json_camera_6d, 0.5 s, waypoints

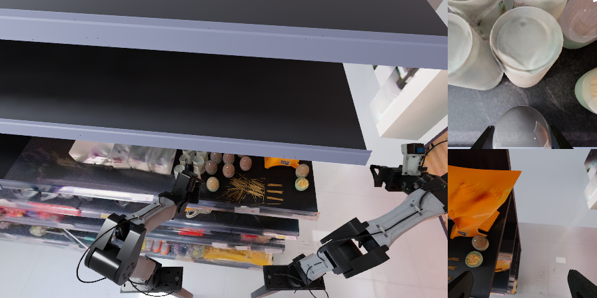R 521 61 769, -2 -38 93, 100 2 3, 92. L -141 169 1004, 4 -4 100, 99 10 -4, 51. Camera 981, 1 -56 -83
{"right": {"position": [0.521, 0.061, 0.769], "rotation": [0.027, -0.926, -0.376, 0.999, 0.016, 0.033], "gripper": 0.092}, "left": {"position": [-0.141, 0.169, 1.004], "rotation": [0.101, -0.994, -0.040, 0.994, 0.103, -0.041], "gripper": 0.051}}

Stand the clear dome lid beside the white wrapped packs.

{"right": {"position": [0.521, 0.061, 0.769], "rotation": [0.027, -0.926, -0.377, 0.999, 0.016, 0.033], "gripper": 0.092}, "left": {"position": [-0.291, 0.147, 1.015], "rotation": [0.056, -0.997, -0.048, 0.998, 0.057, -0.025], "gripper": 0.046}}
